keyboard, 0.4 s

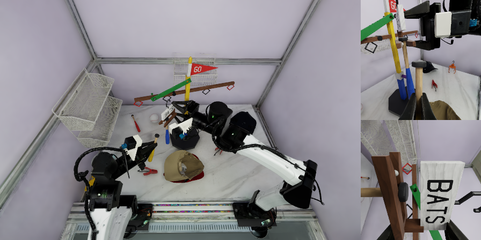R -17 447 424, -85 1 53, 3 -100 7, 57. L -100 524 305, 78 -3 63, 63 4 -78, 8. Camera 885, 1 77 64, 100 -1 0

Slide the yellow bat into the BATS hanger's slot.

R> x10 L> d16 f5 w6 i1 q1 l6 x8
